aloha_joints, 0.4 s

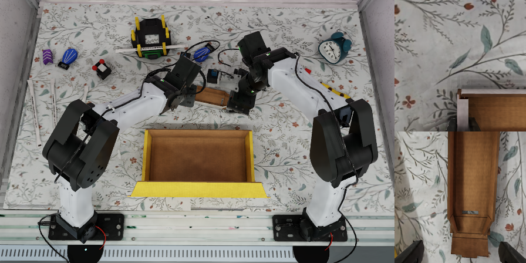R joints 22 116 86 -50 -19 -53, 365 -97 53, 4 35 -94, 98 -22 -4, 77. L joints -36 118 77 -22 -11 -21, 402 53 24, 47 -10 -87, -22 -98 0, 9. Camera -6 11 867, 31 -1 -95, 1 -100 1
[-0.625, 2.065, 1.338, -0.392, -0.185, -0.362, 0.09, 0.386, 2.020, 1.498, -0.879, -0.327, -0.926, 0.85]

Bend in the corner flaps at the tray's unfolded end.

[-0.619, 2.066, 1.332, -0.416, -0.185, -0.365, 0.01, 0.383, 2.044, 1.464, -0.781, -0.333, -0.918, 0.85]
